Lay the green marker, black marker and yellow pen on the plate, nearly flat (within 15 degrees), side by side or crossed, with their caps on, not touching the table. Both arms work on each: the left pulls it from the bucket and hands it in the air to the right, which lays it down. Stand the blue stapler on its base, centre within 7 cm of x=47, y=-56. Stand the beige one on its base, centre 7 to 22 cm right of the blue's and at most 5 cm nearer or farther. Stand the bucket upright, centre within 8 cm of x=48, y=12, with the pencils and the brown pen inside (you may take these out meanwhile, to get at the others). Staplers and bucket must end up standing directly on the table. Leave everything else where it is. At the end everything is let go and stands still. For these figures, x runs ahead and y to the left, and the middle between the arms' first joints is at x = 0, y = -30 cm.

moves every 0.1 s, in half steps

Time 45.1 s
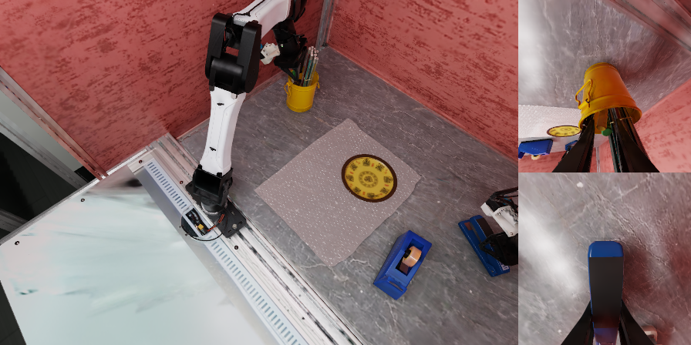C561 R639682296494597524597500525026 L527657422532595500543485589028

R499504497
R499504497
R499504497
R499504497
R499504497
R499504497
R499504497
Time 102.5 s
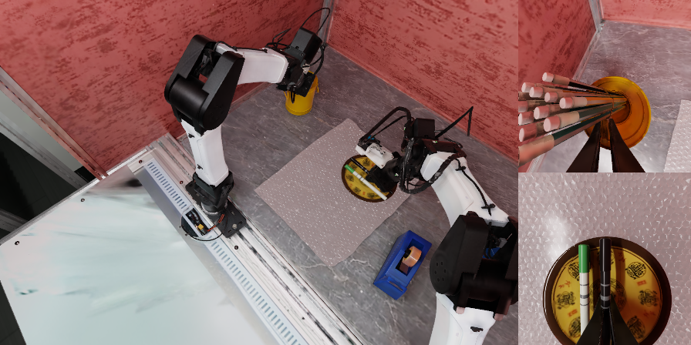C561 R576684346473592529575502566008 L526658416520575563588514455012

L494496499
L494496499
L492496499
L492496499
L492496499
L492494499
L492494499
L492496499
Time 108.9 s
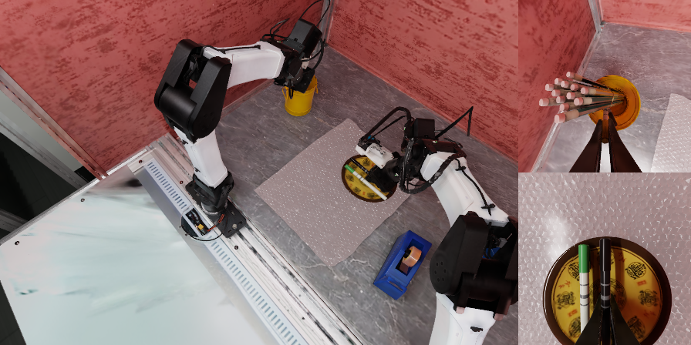C561 R576684346473592529575502566014 L524650412520576562588513455009

R500500500500500500507 L496440479
L493436471
L486446463
L483456460495498506492
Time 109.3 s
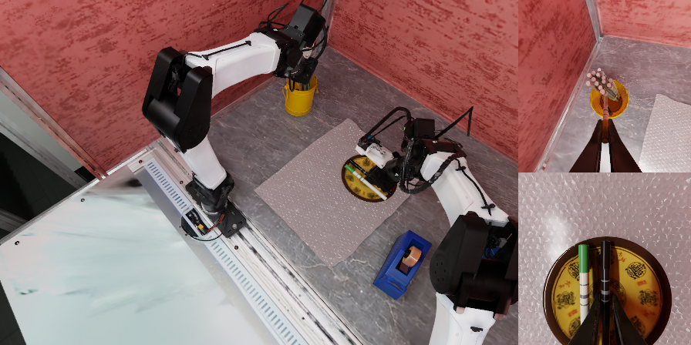C561 R576684346473592529575502566018 L525638408523573564588512454009

R502458496 L480434447496498505492
R502414495502498501500 L474416436496496505492
R495390487507492508522 L479400425494500499492
R489374482514486513522 L483394422491502496492
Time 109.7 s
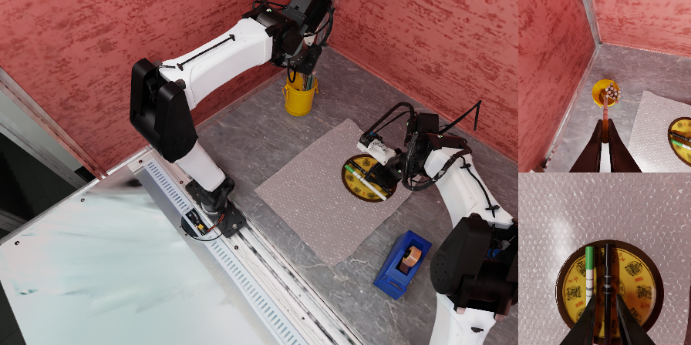C561 R575679345470591528574504567033 L524621399526572565588510453009

R480386467519482522512 L495430419483508490492
R472398461521478527500 L510470415475512487492
R471420463522478525500 L517506422473514488492
R469432471522476525500 L527524420473516486492
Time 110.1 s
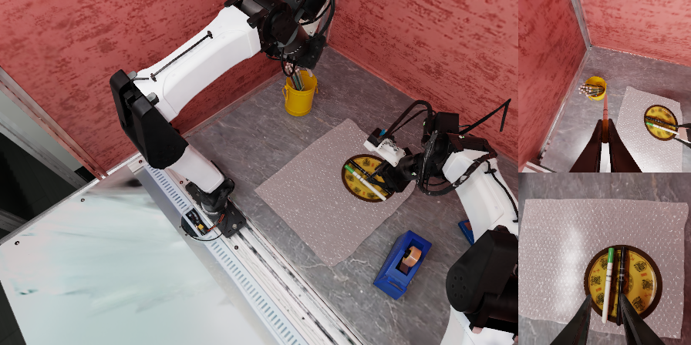C561 R572669339457585529568509573039 L525611387536572559585500448009

R469436475524476524500 L532530418475516482492
R469432475526476525500 L536536411476518480492
R475434482524482520500 L529538430478512486492
R477428483525482518500 L531538435479512484492
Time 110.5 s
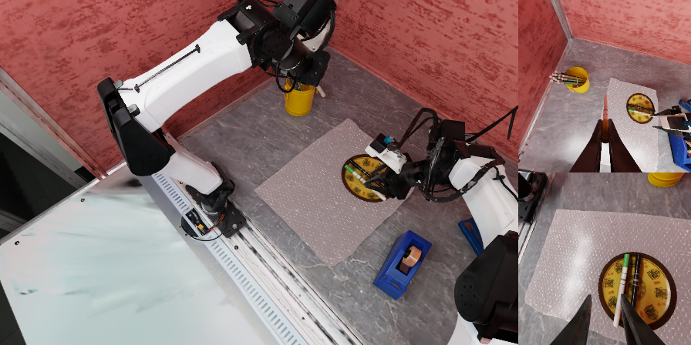C561 R568665335444578529559513579039 L529614375547573549580488441009

R475428482526480520500 L537538433480512482492
R472430474525478522500 L540540421479514479492
R478436477522482519500 L535530437481512483492
R477436472521482521500 L530528439480510482492
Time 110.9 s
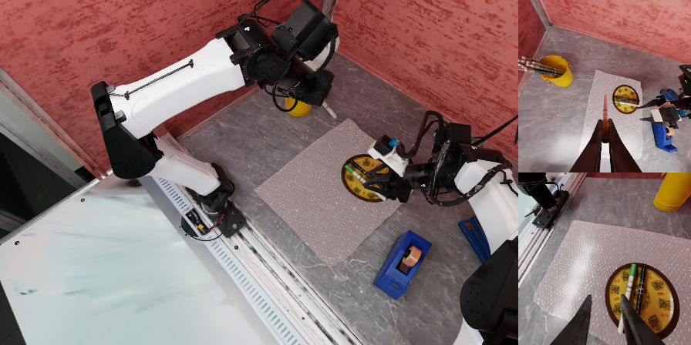C561 R565661332435570530551511585039 L533618363556573539574476437009

R474434471523482521500 L526532433477512483492
R472430465524480524500 L524542417475516482492
R476436470520484520500 L521534433480512486492
R475434469519482522500 L516532435477512487492
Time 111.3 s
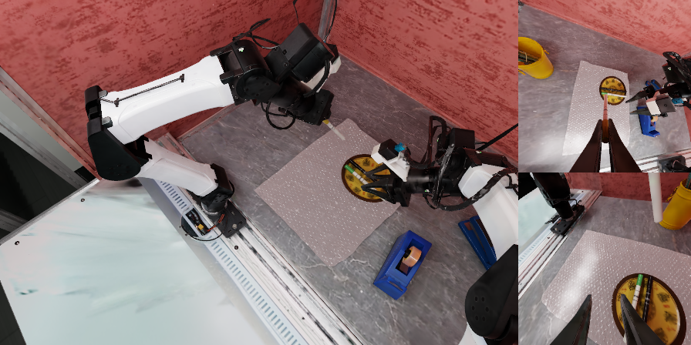C561 R562657329426560529543509590039 L535621352564572527567465435009

R474436466521482522500 L518534431475512487492
R470434460519480526500 L514542416473516488492
R474440464517484521500 L512536431478514490492
R476438465517484521500 L513534438478512490492
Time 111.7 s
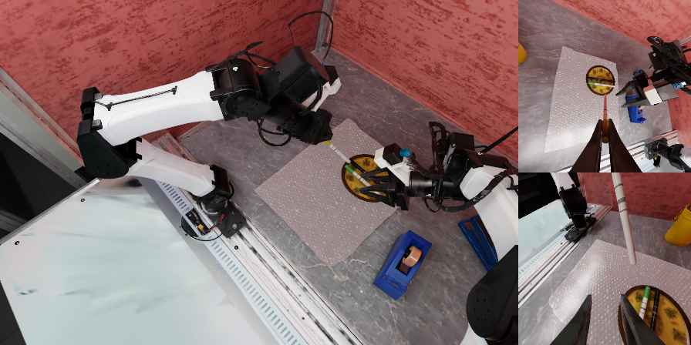C561 R558653326418551526534507594039 L535626340570570515560454434009

R478440466517484521500 L512534444478510490492
R479442464515486520500 L510538443480512491492
R482444468513488519500 L510534449482510492492
R484450473510490516500 L512528459484508493492
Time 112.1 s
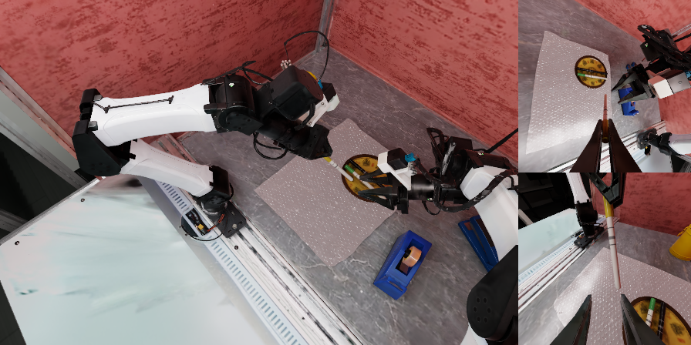C561 R555650322413543523527504596039 L535630332573568505554447435009

R487454476509492513500 L511524466487506494492
R491458481508494510500 L511520474488506497492
R494462484507496510500 L509520480490506498492
R495464487505496509500 L508522482492506499492
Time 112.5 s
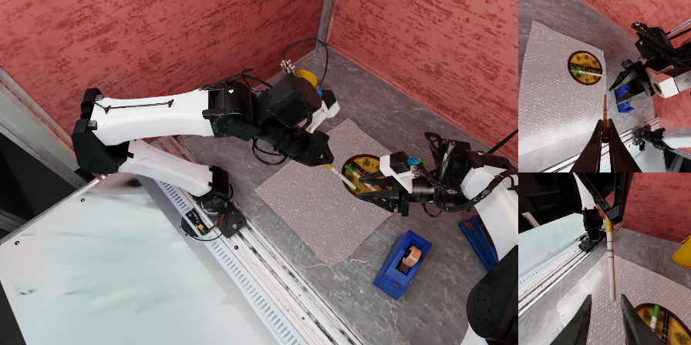C561 R554648320410539521524503597039 L536631329575566501552443436009

R496464489505498509500 L505526480492506499492
R496466489503498508500 L504526477492506499492
R497470492503498508500 L505524478492506499492
R499472493502500505500 L506520483494506499492
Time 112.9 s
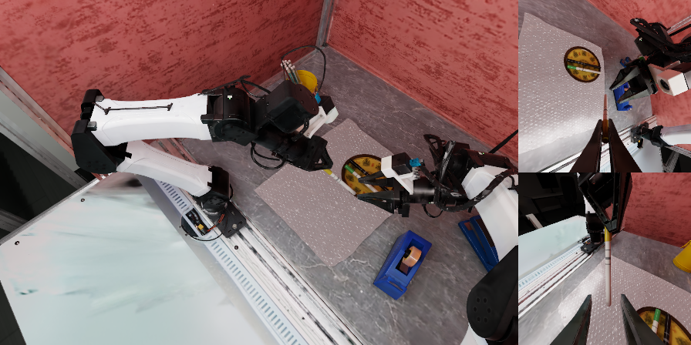C561 R553646319409537520522501598039 L535632327576565498550440437009

R500474496 L508518488495504502492
R500476496 L506516492
R500476496 L505516494
R500476496 L505516494
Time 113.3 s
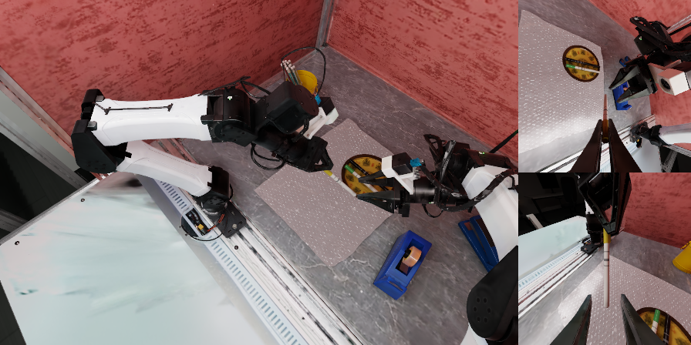C561 R553646319409536520522501598039 L535633326576565498550440438009

R500476496 L505516494
R500476496 L505516494
R500478496 L505516494
R502480496 L505516494
R501482498 L505516494
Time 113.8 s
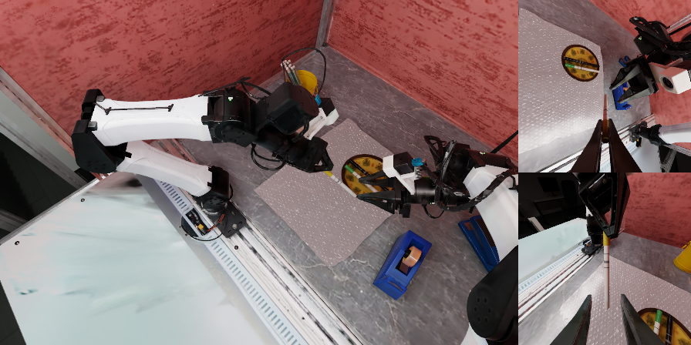C561 R553645319409535520522503597039 L536633326576565497549439438009

R500482500 L504512495
R500484500 L503506497
R500484500 L503504499
R500486500 L502504501
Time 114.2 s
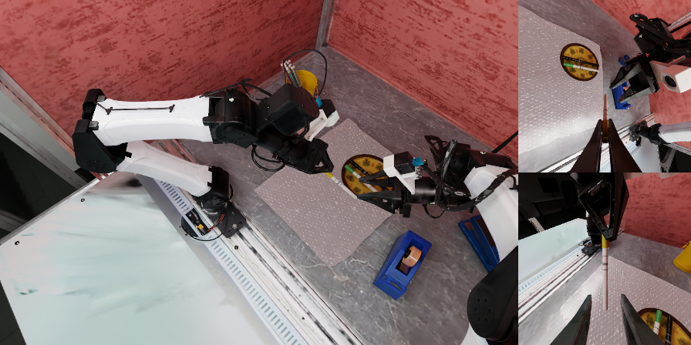C561 R553645319408535520523503597039 L536634325576565496549439438009

R500486500 L500504500
R500486500
R500486500
R500486500
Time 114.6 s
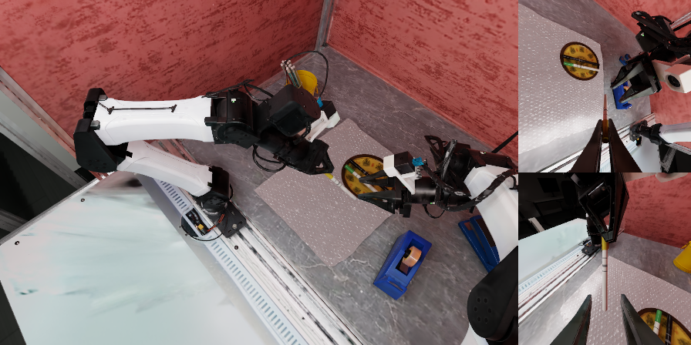C561 R553645319408535520523503597039 L536634325575565496549439438009

R500486500
R500486500
R499488497
R499490497
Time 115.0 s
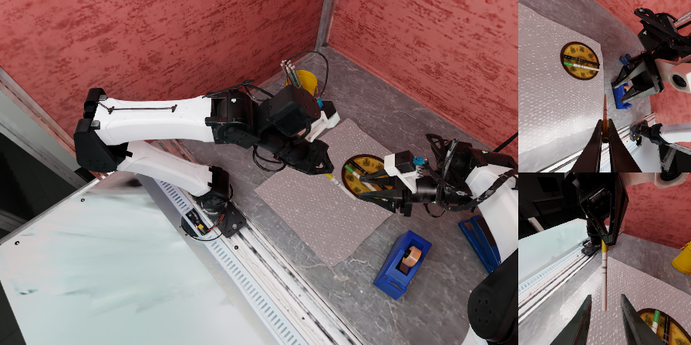C561 R553644319409535520523502597039 L536634325575566496549439438009

R501494498
hold
hold
hold
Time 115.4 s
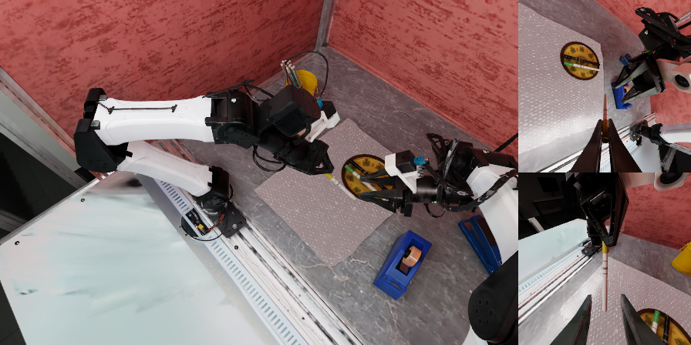C561 R553643319409535520523502597039 L536635325575566496549439438009

R477506503500500500500
R457510507497502501500
R459512508
R453516512
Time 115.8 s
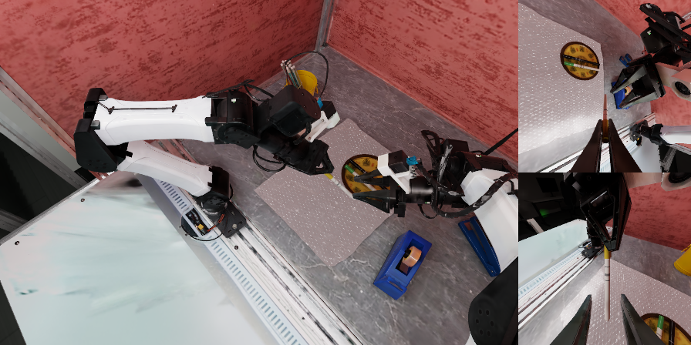C561 R549643319409535521523502597039 L536635325575566496549439438009

R460520517
R463524514497504501500
R466522513
R471516511
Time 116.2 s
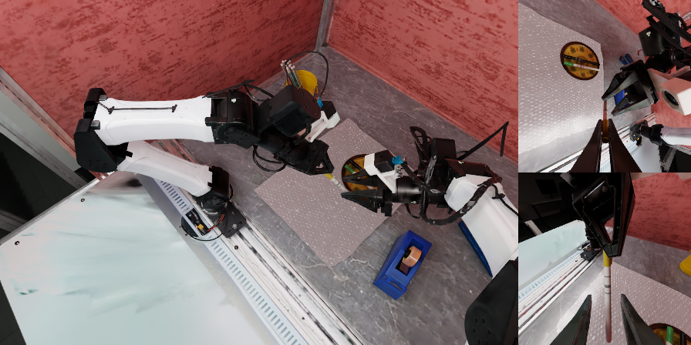C561 R544645320409534521524504597039 L536635325575566496549439438009

R475512513
R476514509
R477516507
R478518505
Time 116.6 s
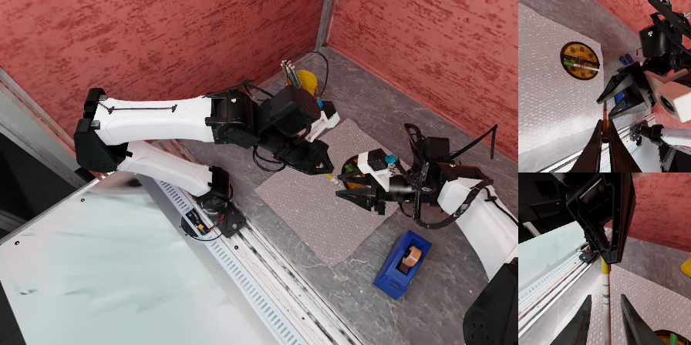C561 R541646321408534522525505597039 L536635325575566496549439438009

R480516506
R485514504
R488512503
R491512500
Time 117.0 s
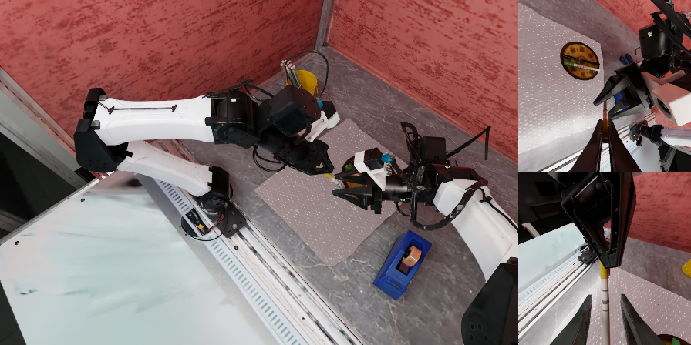C561 R540646322408534522525505597039 L536635325575566496549439438009

R492514499
R492514499
R492514499
R492514499
R492514499
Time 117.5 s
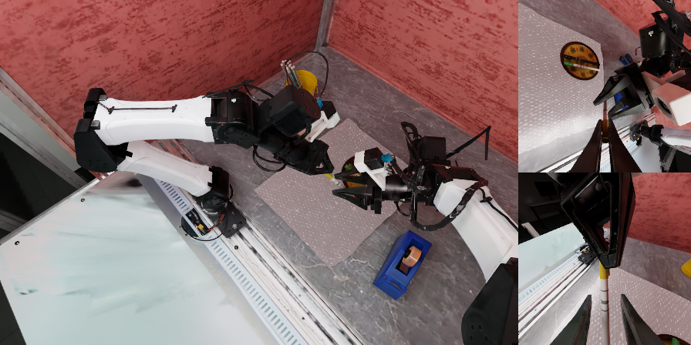C561 R540646322408533522525505597039 L536635325575566496549439438009

R492514499
R494512499
R497508501
R500506500
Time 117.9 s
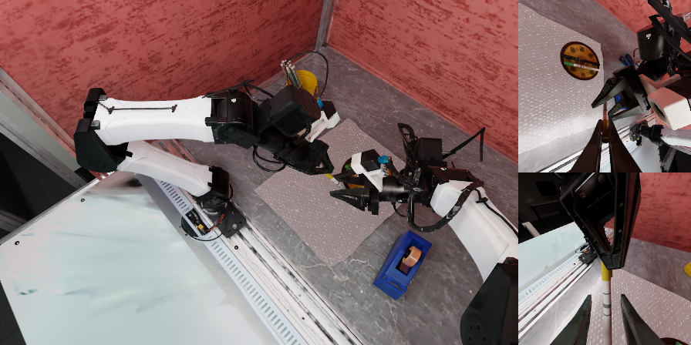C561 R539647321408534522524505597039 L536635325575566496549439438009

R502506501
R502506501
R502504501
R502504501
R502504501
R502504501
R502504501
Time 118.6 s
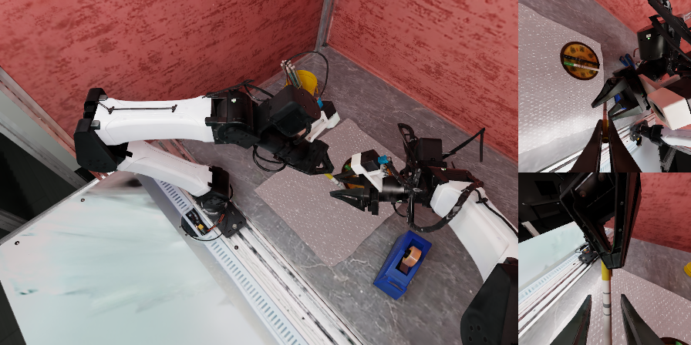C561 R539647321408534522525504597039 L536635325575566496549439438009

R502504501
hold
hold
hold
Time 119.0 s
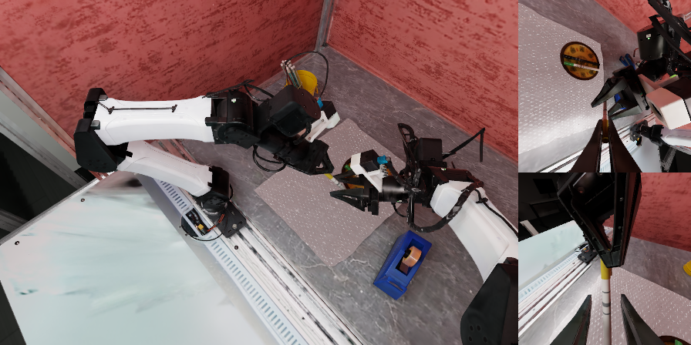C561 R539648322409535522525504597039 L536635325575566496549439438009

hold
R500500500500500500461
R500500500500500500461
R500500500500500500484
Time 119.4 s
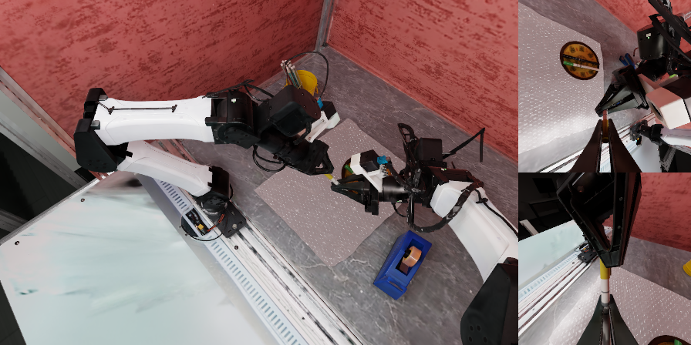C561 R539648322409535522525504597007 L536635325575566495549439438009

R500500500500500500493
R500500500500500500493
R500500500500500500493
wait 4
L500500500500500500522
L500500500500500500522
L500500500500500500517
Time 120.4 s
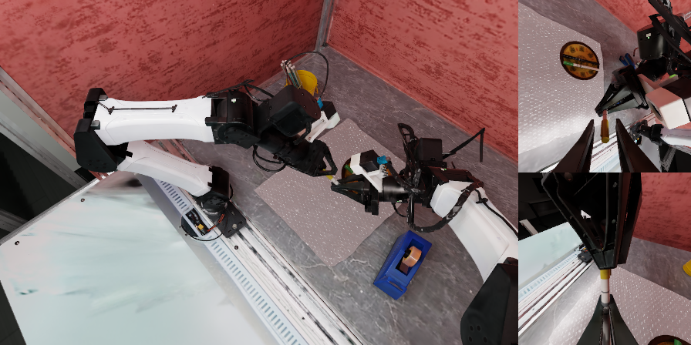C561 R539648322409535522525504597007 L536635325575566495549439438029

hold
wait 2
R505504504496502498493 L480480504
R512508508495504496493 L461458509
R530520522491512487493 L458434525
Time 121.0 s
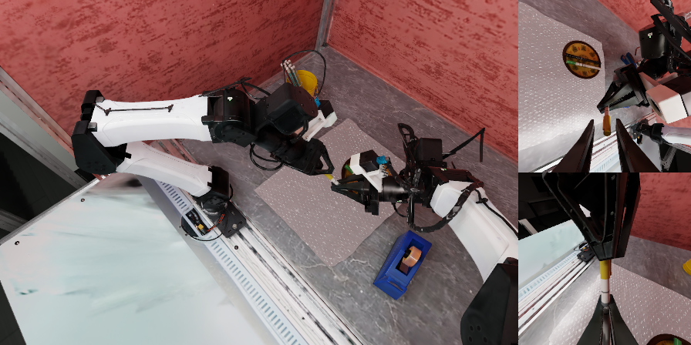C561 R539649322410536522526504597007 L534633326575566496550440438029

R547530537486518478493 L468412538
R552532541487520476493 L477424536
R566546549482524472493 L487444529498508504500
R573566553475528469493 L496460524497510507500
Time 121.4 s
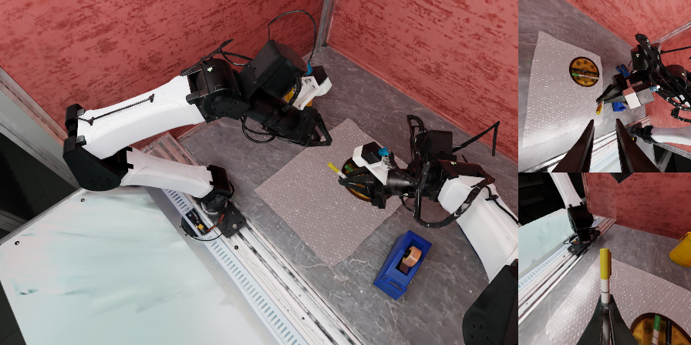C561 R546650327417548529535504594007 L531620335577564499550439439029

R562566543477524474493 L499472517498510505500
R566568543476526471493 L497478501499510502500
R570566545474528471493 L494488489499510502500
R562558543478524475493 L492486490498506499500
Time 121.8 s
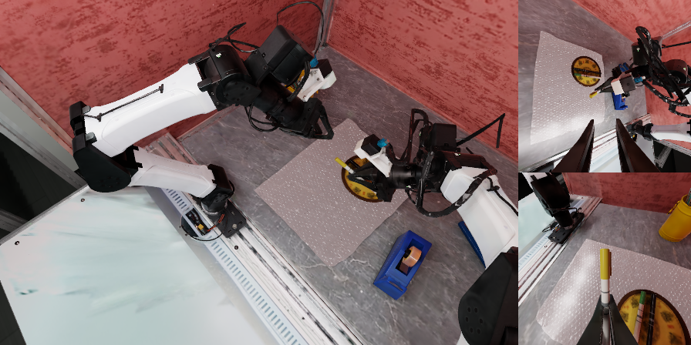C561 R554656333428561533546506589007 L532619337575566496551440438029

R568562544477526472493 L494484493
R573570542474528471493 L496484494
R564562538477524474493 L495484496
R570566538476526471493 L495484498
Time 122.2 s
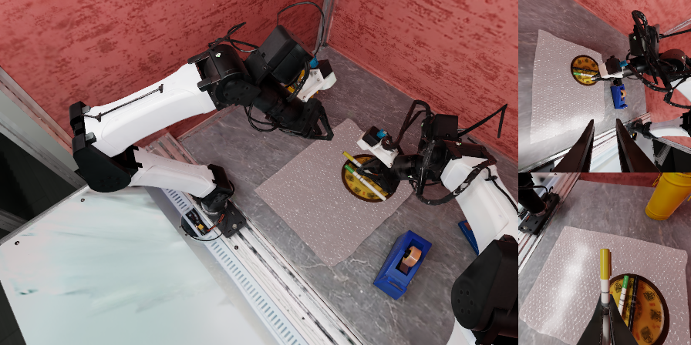C561 R562661340441573535556506582007 L532619336574567495550440438029

R574568535474526471493 L495484496
R566562534477524474493 L496484498
R564562529478524477493 L496482498
R559560520477522479493 L496482498
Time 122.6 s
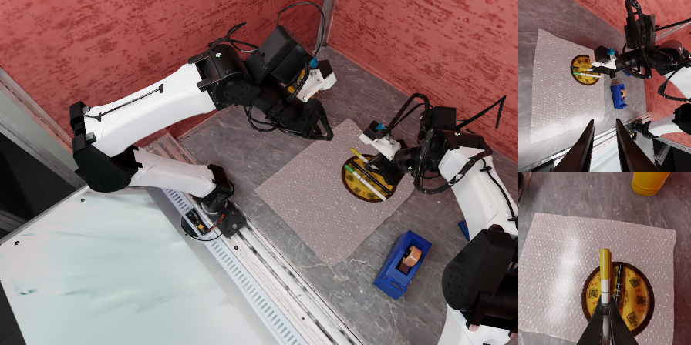C561 R569666345455582535565504576007 L532619336574567495550440438029

R556556521480520480493 L496482498
R551554519481518483493 L496484498
R545552512482516485493 L496484498
R540548509484514486493 L496486498
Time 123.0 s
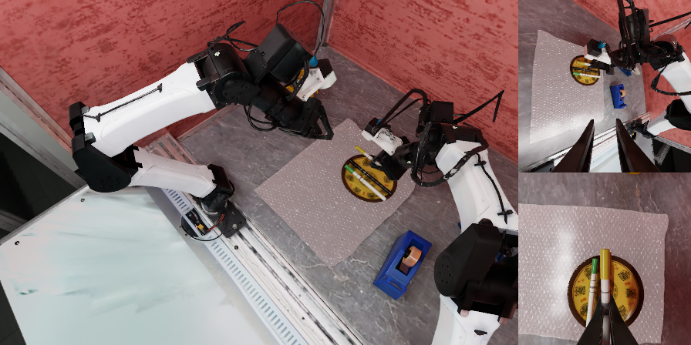C561 R574669349464587533571502571007 L532618336575566495550439438029

R534546507487512490493 L496488498
R532542506487510490493 L496488498
R532542508488510492493 L498488499
R531542509488508492493 L498488499
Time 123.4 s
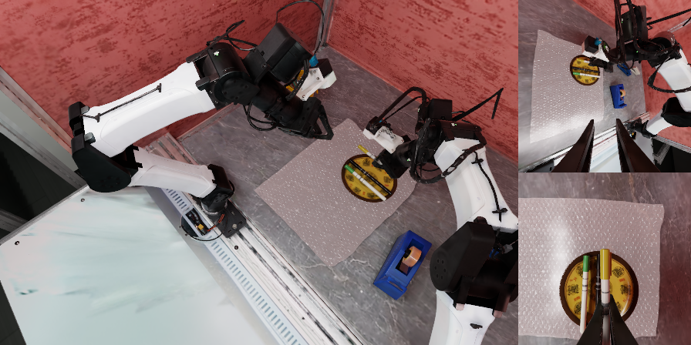C561 R577671350469590532573500568007 L532618336575566495550439438029

R526542505490508493493 L498490499
R523540502489506495493 L498494499
R519538497490504498493 L498494499
R516536498492504499493 L498496499
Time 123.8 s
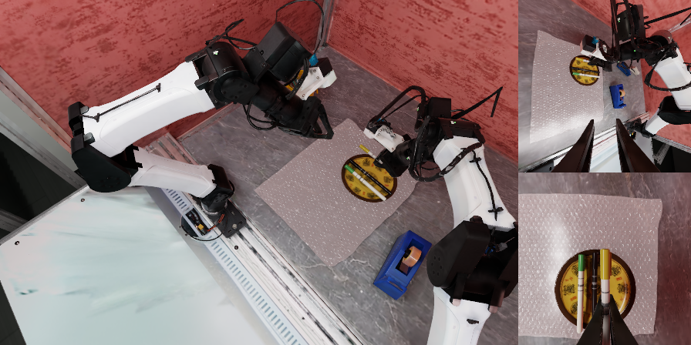C561 R578671351472591531574500567007 L532618336575566495549439438029

R516536498494504499493 L498496499
R516536498494504499493 L498496499
R516536498494502499493 L498496499
R514536498494502499493 L498496499
R514536498494502499493 L498496499
R514536498494502499493 L500496500
R514536498494502499493
R516536498494502499493
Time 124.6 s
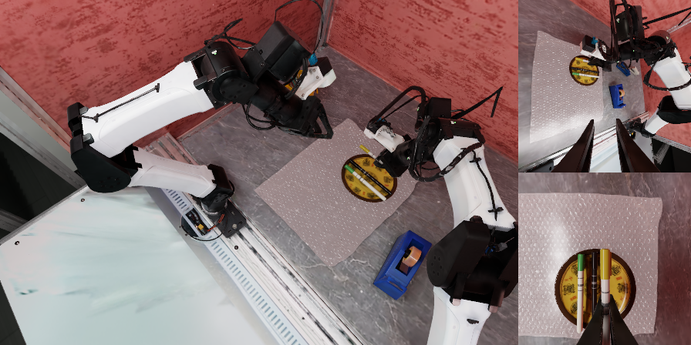C561 R579672351472591531575500567007 L531617336575566495549439438029

R513534499494502499493
R511528500
R505514502
R503506503
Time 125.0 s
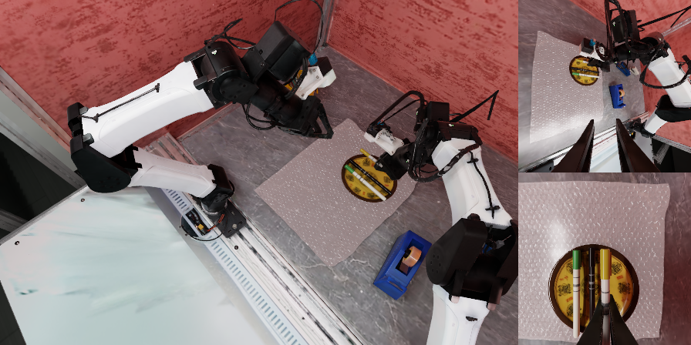C561 R580675350472592529575502566007 L531617336575566495549439438029

R503504503
R503504503
R503504503
R503504503
R503504503
R503504503
R503504503
R502502501
R502502501
hold
R502520501
R502538501
R502556501
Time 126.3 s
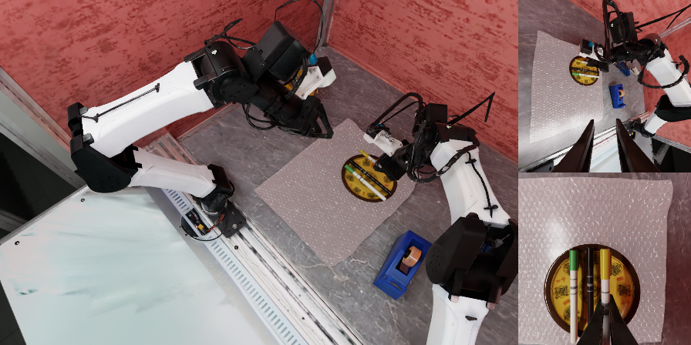C561 R580678350472592528575502566007 L532617336575566495549439438029

R502562501
R502542505
R503526508
R501514507
